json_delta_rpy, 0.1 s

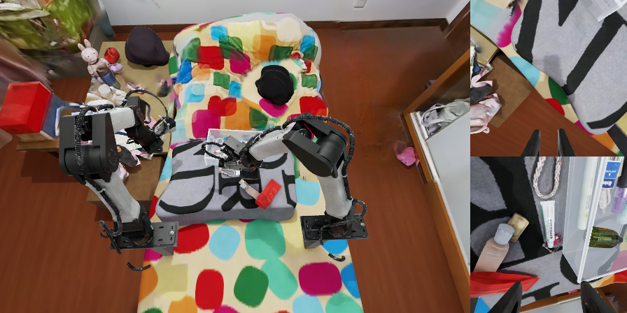R 256 -53 111, 28 -8 -96, 95 -10 29, 55. L 326 300 174, 12 -16 -98, -77 -64 1, 16. Camera -174 21 996, 48 -2 -88, -4 -100 0

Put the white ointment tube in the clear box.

{"right": {"position": {"x": 0.7, "y": -0.1, "z": -5.7}, "rotation": {"roll": 0.0, "pitch": -0.1, "yaw": 0.5}, "grip": 0.58}}
